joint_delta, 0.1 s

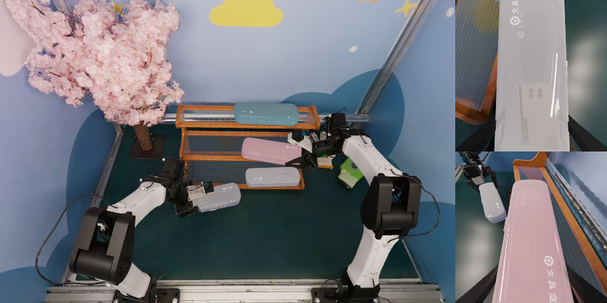R joints 1 111 95 -52 -51 -71, 433 -167 183, 22 78 -58, 97 -20 11, 71. L joints -12 90 52 -31 22 61, 305 173 62, 24 -44 -87, -96 -25 -13, 71. Camera -117 72 877, 63 -2 -78, -1 -100 2

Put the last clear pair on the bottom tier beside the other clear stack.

R500506500505499503459 L497503513502518502460
